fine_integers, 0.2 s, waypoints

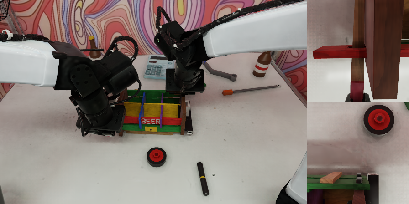R 349 -111 99, 49 -4 -87, -6 -100 1, 10. L 210 94 79, 24 -2 -97, -12 -99 -1, 11. Camera -127 -34 495, 74 2 -68, 0 -100 -3
34931,-11074,9898,30152,-847,7922,994,20999,9414,7876,31050,-1904,3766,1082

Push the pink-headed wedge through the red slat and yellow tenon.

34921,-11081,9893,30197,-893,7993,0,21177,9596,7809,30906,-1754,4338,0
